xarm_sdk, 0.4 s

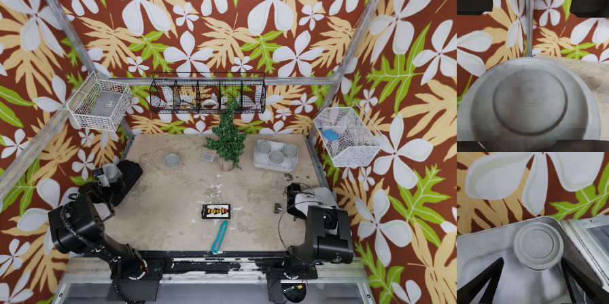R 158 -473 81, -18 -86 -47, -98 20 0, 88. L 371 499 108, 92 19 -33, 20 -98 1, 75. Camera -119 -57 906, 63 0 -78, -1 -100 0
right.set_servo_cartesian([158.2, -473.5, 80.9, -180.0, -61.9, -101.6])
right.set_gripper_position(828)
left.set_servo_cartesian([370.8, 498.6, 107.8, 178.4, -70.7, 13.3])
left.set_gripper_position(703)

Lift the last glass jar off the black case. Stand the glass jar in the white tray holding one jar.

right.set_servo_cartesian([160.6, -436.8, 108.7, -180.8, -61.3, -85.2])
right.set_gripper_position(831)
left.set_servo_cartesian([348.3, 427.7, 115.8, 178.3, -70.3, -1.2])
left.set_gripper_position(563)
